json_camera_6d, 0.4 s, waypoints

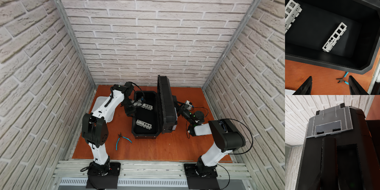R 238 56 839, -61 -69 39, -23 63 74, 22. L -66 126 810, 29 64 72, 28 66 -70, 59. Camera 884, 2 -64 -77
{"right": {"position": [0.238, 0.056, 0.839], "rotation": [0.754, -0.362, 0.549, -0.235, 0.631, 0.739], "gripper": 0.022}, "left": {"position": [-0.066, 0.126, 0.810], "rotation": [0.914, -0.404, -0.014, 0.280, 0.658, -0.699], "gripper": 0.059}}

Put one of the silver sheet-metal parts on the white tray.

{"right": {"position": [0.238, 0.056, 0.839], "rotation": [0.754, -0.362, 0.548, -0.235, 0.631, 0.739], "gripper": 0.000}, "left": {"position": [0.008, 0.162, 0.831], "rotation": [0.858, -0.114, -0.500, -0.280, 0.714, -0.642], "gripper": 0.059}}
